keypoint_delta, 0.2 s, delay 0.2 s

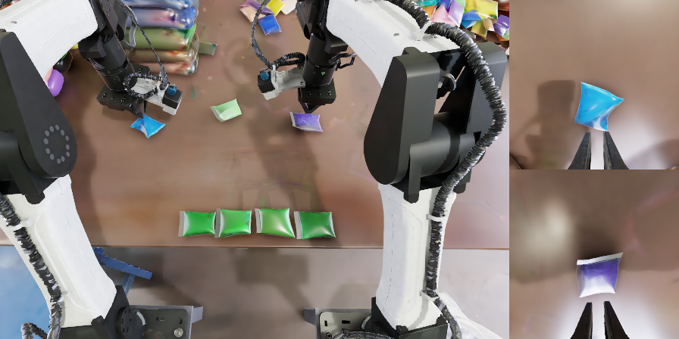R 122 497 386, 0 100 -2, -1 2 100, 11. L -249 498 373, 1 100 -2, -25 -2 -97, 12. Camera 565, 0 91 42, 100 0 0

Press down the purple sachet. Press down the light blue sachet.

R507534498500500506499499497 L493527504502501504499501496
